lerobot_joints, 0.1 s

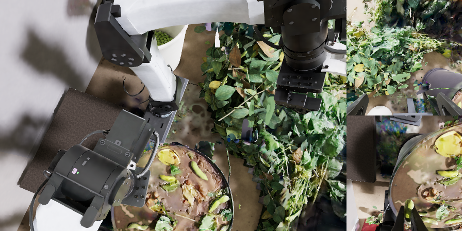R joints 85 82 79 -87 0 -15, 22 1 383, 1 0 -100, 99 17 1, 11. L joints 14 77 96 -83 6 12, 277 277 494, 45 0 -89, -1 -100 0, 95. Camera 119 20 962, -10 25 -96, 94 35 -1
{"right_j1.pos": 85.1, "right_j2.pos": 82.2, "right_j3.pos": 79.1, "right_j4.pos": -86.9, "right_j5.pos": 0.5, "right_j6.pos": -14.9, "right_grip.pos": 11, "left_j1.pos": 13.6, "left_j2.pos": 77.5, "left_j3.pos": 96.3, "left_j4.pos": -83.1, "left_j5.pos": 6.2, "left_j6.pos": 12.2, "left_grip.pos": 100}

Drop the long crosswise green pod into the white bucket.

{"right_j1.pos": 99.6, "right_j2.pos": 83.5, "right_j3.pos": 86.5, "right_j4.pos": -88.1, "right_j5.pos": 0.1, "right_j6.pos": 2.4, "right_grip.pos": 10, "left_j1.pos": 13.6, "left_j2.pos": 77.5, "left_j3.pos": 96.3, "left_j4.pos": -83.1, "left_j5.pos": 6.2, "left_j6.pos": 12.2, "left_grip.pos": 100}
